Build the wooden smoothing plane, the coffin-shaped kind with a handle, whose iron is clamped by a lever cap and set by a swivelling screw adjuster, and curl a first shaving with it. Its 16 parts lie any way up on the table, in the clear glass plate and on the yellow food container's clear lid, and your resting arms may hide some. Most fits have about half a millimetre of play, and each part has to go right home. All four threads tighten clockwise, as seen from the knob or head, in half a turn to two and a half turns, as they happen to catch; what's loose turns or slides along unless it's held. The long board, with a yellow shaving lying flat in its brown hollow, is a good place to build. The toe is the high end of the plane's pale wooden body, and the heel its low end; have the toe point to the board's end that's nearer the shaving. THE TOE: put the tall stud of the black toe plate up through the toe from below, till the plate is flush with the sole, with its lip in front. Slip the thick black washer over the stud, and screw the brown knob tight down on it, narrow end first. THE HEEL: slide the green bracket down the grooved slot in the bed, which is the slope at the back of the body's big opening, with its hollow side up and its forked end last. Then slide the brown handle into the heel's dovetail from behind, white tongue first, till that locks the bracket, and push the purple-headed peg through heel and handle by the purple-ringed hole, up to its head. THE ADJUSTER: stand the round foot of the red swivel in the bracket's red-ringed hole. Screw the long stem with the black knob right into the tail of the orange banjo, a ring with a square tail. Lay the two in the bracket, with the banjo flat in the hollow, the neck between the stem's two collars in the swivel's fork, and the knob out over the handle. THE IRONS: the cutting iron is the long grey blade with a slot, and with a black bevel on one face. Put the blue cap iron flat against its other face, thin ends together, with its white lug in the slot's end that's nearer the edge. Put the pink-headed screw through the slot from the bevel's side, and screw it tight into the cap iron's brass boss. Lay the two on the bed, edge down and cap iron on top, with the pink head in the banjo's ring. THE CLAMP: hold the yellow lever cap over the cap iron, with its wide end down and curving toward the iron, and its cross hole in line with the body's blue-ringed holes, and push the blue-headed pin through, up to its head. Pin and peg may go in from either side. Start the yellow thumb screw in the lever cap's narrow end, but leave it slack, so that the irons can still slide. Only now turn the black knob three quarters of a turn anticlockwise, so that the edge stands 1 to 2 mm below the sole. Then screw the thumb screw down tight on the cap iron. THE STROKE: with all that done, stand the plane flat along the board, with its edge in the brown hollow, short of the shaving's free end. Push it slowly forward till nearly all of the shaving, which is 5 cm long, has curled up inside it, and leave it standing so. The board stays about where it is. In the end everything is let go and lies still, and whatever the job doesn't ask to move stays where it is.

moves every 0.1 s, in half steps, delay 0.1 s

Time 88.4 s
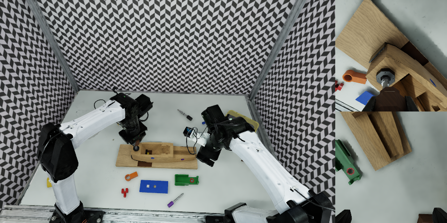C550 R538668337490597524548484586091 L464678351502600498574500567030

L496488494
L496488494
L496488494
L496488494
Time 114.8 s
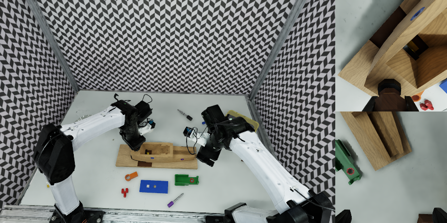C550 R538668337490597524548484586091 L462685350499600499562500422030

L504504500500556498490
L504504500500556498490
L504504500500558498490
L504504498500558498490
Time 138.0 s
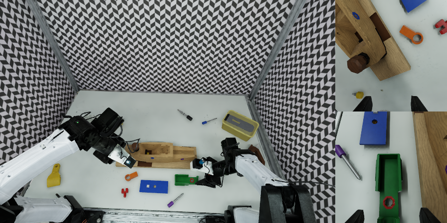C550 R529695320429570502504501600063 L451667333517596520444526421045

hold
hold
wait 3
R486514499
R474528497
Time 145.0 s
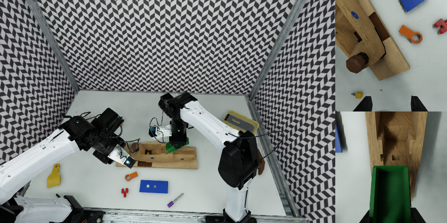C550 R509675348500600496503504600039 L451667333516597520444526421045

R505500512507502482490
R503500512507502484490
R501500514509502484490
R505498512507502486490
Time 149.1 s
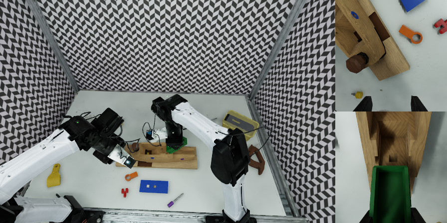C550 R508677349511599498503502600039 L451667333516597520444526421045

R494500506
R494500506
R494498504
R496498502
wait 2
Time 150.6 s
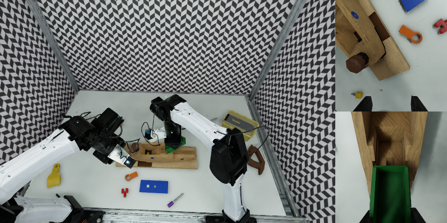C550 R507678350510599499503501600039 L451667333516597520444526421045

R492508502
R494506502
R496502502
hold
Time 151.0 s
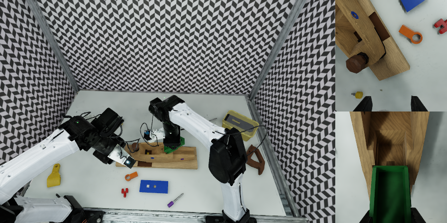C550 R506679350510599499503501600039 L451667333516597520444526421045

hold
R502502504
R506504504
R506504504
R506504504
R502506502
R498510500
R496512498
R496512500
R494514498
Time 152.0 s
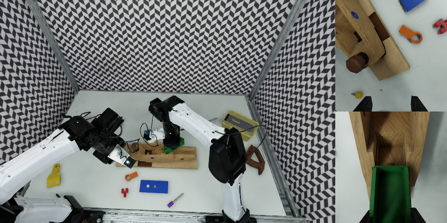C550 R505680350509600499503501600039 L451667333516597520444526421045

R494514500
R494514498
R496512498
R498508498
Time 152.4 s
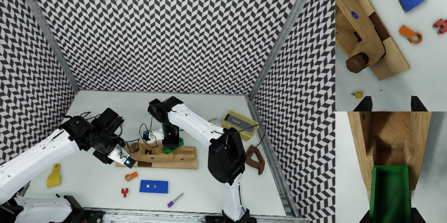C550 R505681350509600499503501600039 L451667333516597520444526421045

R500508500
R500506500
R500506500
R500506498
R500506498
R502504500
hold
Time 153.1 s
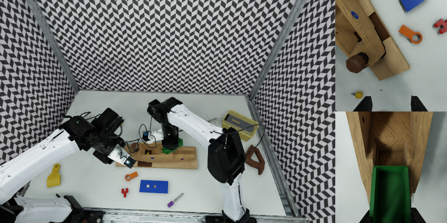C550 R504681350509600499503501600039 L451667333516597520444526421045

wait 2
R498506500
R492510500500500502490
R492510500
R490512500
R488512501
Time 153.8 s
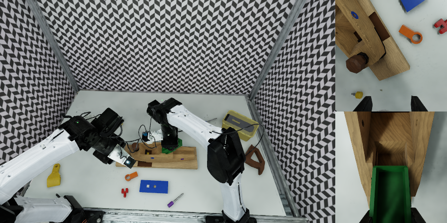C550 R503682350508600499503501600039 L451667333516597520444526421045

R490510500
R488510501
R488510503
R490506502
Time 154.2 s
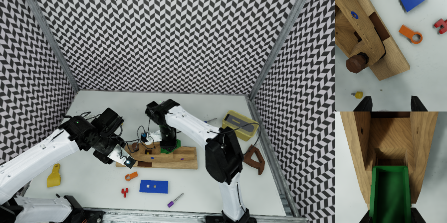C550 R502684350508600499503501600039 L451667333516597520444526421045

R490508502500500502490
R490506502
R490504502
R488508501
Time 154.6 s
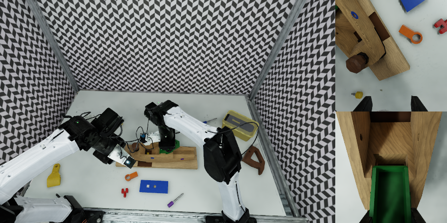C550 R500686350508600499503501600039 L451667333516597520444526421045

R484510503500500504490
R488506503
R486506503
R486508503
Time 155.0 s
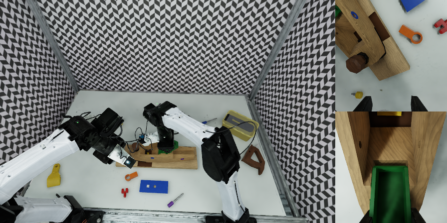C550 R499687350508600498503501600039 L451667333516597520444526421045

R486508503
R486510503
R486512503
R486512501
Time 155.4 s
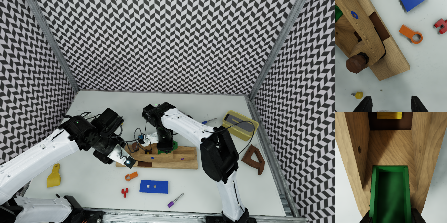C550 R499688350508600499503501600039 L451667333516597520444526421045

R486512501
R486512503
R486512503
R486512503
R486512503
R486512503
R486512503
R486512503
R494508502
R502502504500500500490
R502502504
R502504502
R500504502500500500517
R498504500500500500517
R498504500500500500515
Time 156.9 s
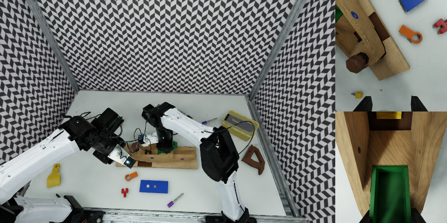C550 R498688351508600499503500600054 L451667333516597520444526421045

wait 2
R502496498
R500486498
R498476498
R494448498
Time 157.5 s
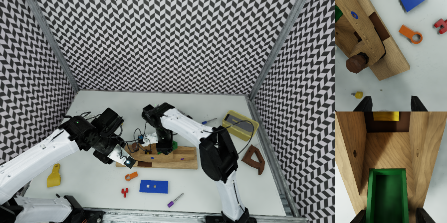C550 R498689350509600499503501600054 L451667333516597520444526421045

R490418498
R475400515506500508500
R465396524511500512500
R474422541513510513500
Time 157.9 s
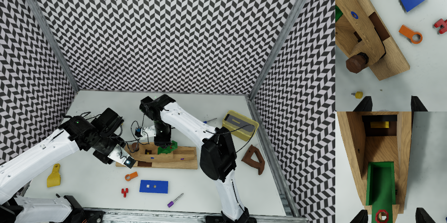C550 R494675355503600505504495600054 L451667333516597520444526421045

R486448555513522515500
R500476540504522510500
R518490543502530510500
R532492545500540510500
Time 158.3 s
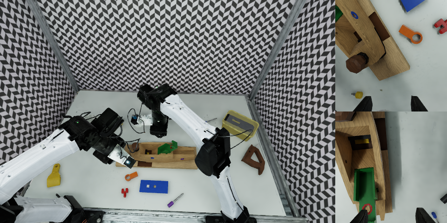C550 R492669363498599511514489598054 L451667333516597520444526421045

R542492546501546512500
R546494548501550514500
R550496542499552514500
R550498540499552514500
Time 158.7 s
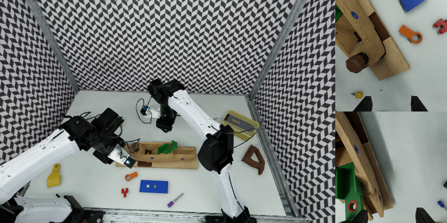C550 R501669370498599511538490592054 L451667333516597520444526421045

R552500534499552514500
R553500532499554514500
R555498528501554514500
R555488528503554514500
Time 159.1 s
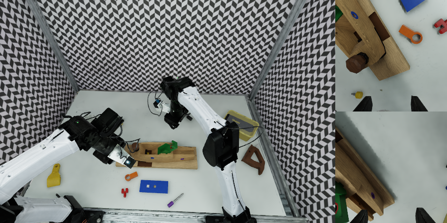C550 R512673375499600508562494578054 L451667333516597520444526421045

R557482524505552514500
R557474522507552516500
R559472517507554516500
R559470515509554516500
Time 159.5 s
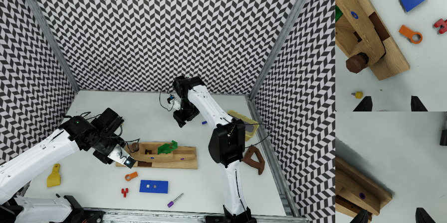C550 R524676378500600505581498559054 L451667333516597520444526421045

R559470515509554514500
R559470511509552514500
R559472511509552514500
R558474507509554514500
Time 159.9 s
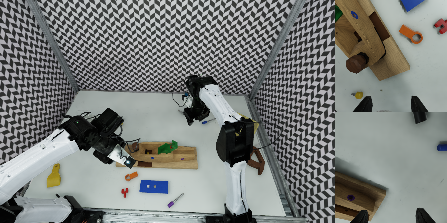C550 R535677379498600504594500534054 L451667333516597520444526421045

R558474505509554512500
R558474503509554512500
R558474501509552512500
R558474501509554512500
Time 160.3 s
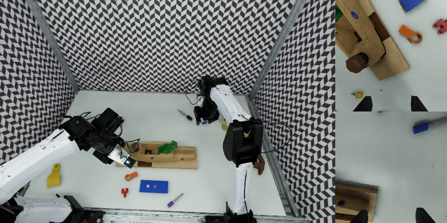C550 R546679378497600502600503507054 L451667333516597520444526421045

R558474499508554510500
R558476497508554510500
R556478494508552510500
R556478492510552510500
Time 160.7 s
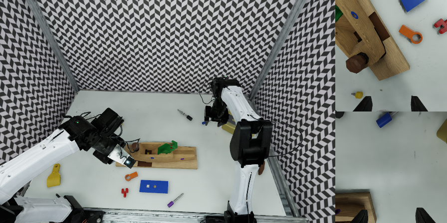C550 R557680376496600501598504479054 L451667333516597520444526421045

R556476490510552508500
R556476490510554508500
R554478490510554508500
R554480488508554508500
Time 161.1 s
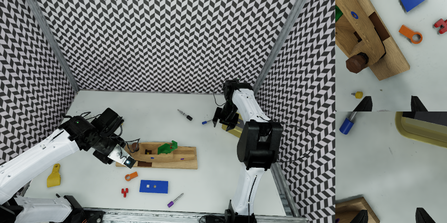C550 R567682373494600501588506454054 L451667333516597520444526421045

R553482486508554508500
R551482484508552508500
R549482480508552506500
R549482480508552506500
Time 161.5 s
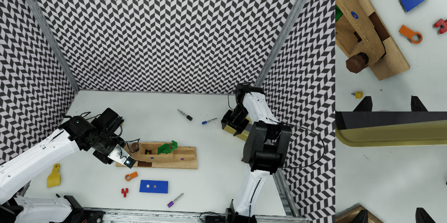C550 R577684368492600500572506431054 L451667333516597520444526421045

R547482480508554506500
R547484478508554506500
R545486476508554504500
R543486474508554504500
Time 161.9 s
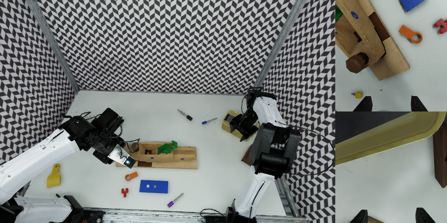C550 R585686363490599500550506414054 L451667333516597520444526421045

R543486474508554504500
R543488474508554504500
R541490472508552504500
R539490470506552504500
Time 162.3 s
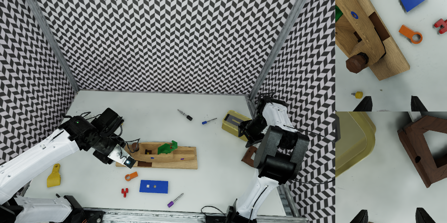C550 R592688356488599502525505403054 L451667333516597520444526421045

R537490470506552504500
R537492470506554502500
R533494467506554502500
R533496467506554502500
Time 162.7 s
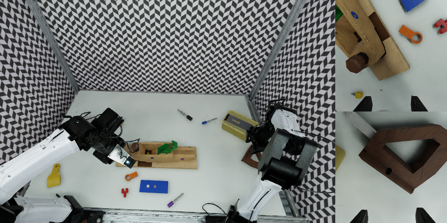C550 R597691349486599502498502400054 L451667333516597520444526421045

R531496467506554502500
R529498471506552502500
R519492483508536500500
R517492487508532500500
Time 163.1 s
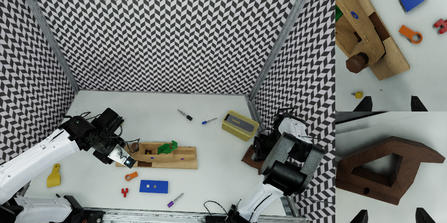C550 R601694342484599504472499404054 L451667333516597520444526421045

R516492489508528498500
R515494487506528500500
R513492487506526498500
R510486498508518498500
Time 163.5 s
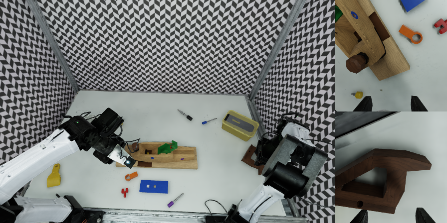C550 R603696339483598505459498409054 L451667333516597520444526421045

R506488498508514498500
R506490500508512498500
R506494498508512498500
R508496496506512498500
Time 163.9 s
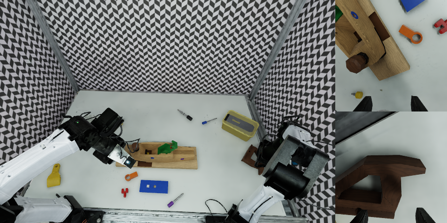C550 R603698338483598506454497411054 L451667333516597520444526421045

R508492500508510496500
R508486504508508496500
R506482506508504496500
R506480506508504496500
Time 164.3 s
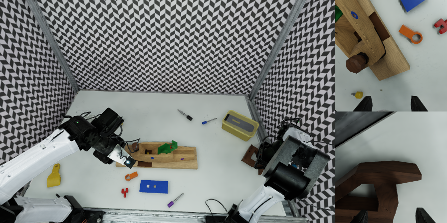C550 R603699337483598506451497413054 L451667333516597520444526421045

R506480506508502496500
R506480506508502496500
R504484504506502496500
R502490504
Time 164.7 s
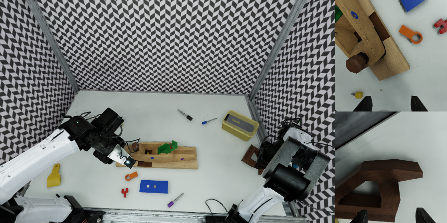C550 R604697337485598509450500414054 L451667333516597520444526421045

hold
hold
hold
R500516498
R502530496502500502500
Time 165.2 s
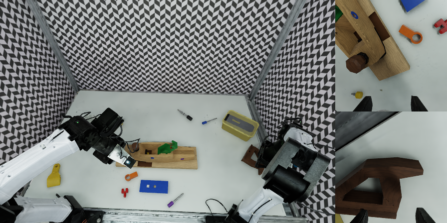C550 R604697338485598510449501414054 L451667333516597520444526421045

R502532496
R500530500
R500526506
R494530504
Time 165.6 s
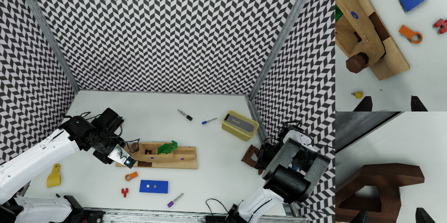C550 R604700337485598512448503415054 L451667333516597520444526421045

R492532504
R492530502
R494530502
R492530502
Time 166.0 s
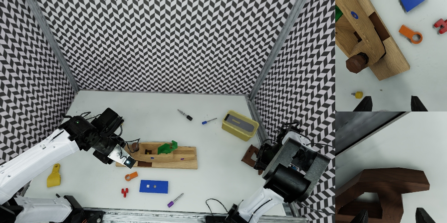C550 R604702338486598513448504415054 L451667333516597520444526421045

R492528500496498502500
R490530500494498502500
R490532502494498502500
R490530500494496502500
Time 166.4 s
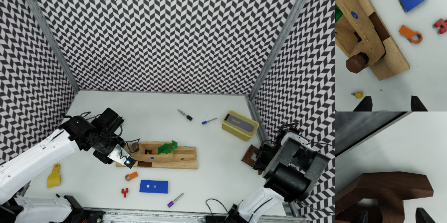C550 R604704338486598513448504415054 L451667333516597520444526421045

R492524498494498504500
R494518498
R494516498
R494516498
